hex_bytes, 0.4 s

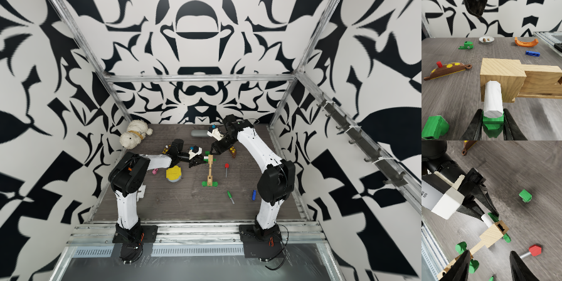R 26 606 414, -53 85 6, 64 35 68, 46. L -34 708 415, 96 26 -2, -2 -1 -100, 21. Camera 801, 0 78 63, 100 -1 0

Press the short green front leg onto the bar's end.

80B9EF8899379566E57E3800800800800800800FFF
